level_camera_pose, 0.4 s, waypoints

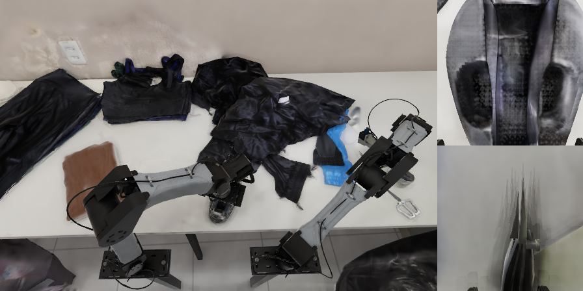R 559 840 439, -1 100 -1, 95 1 32, 42. L 9 800 322, 8 97 23, 95 -1 -30, 91. Camera 865, -1 84 54, 100 1 0
R640710360499600499595501532042 L502700331508597523595499470091

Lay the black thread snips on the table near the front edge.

L503706332506597522595500470092
